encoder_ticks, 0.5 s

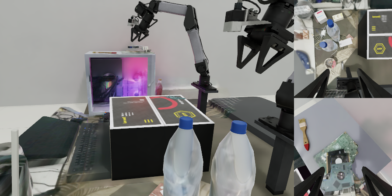R joints -35 109 121 -67 2 2, 386 -585 497, 45 -35 -82, -62 -79 0, 89. L joints 20 61 70 -76 9 18, 213 363 447, 41 -1 -91, -1 -100 1, 69. Camera 543 806 507, -16 -94 -29, -99 16 1
1653,3286,3426,1286,2075,2075,89,2270,2737,2848,1179,2152,2256,69

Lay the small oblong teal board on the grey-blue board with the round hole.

1720,3156,3342,1277,2115,2124,70,2270,2737,2848,1179,2152,2256,69
